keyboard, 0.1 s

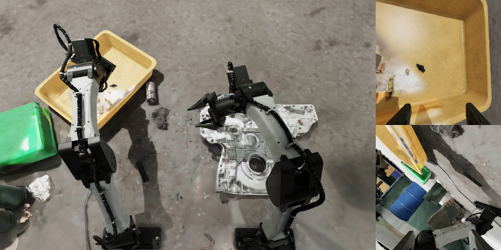R 23 684 315, -86 50 -8, 42 63 -65, 59. L -319 715 512, -13 80 59, 57 -43 70, 60. Camera 885, 0 92 38, 100 0 0

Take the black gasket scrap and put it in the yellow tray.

L> x1
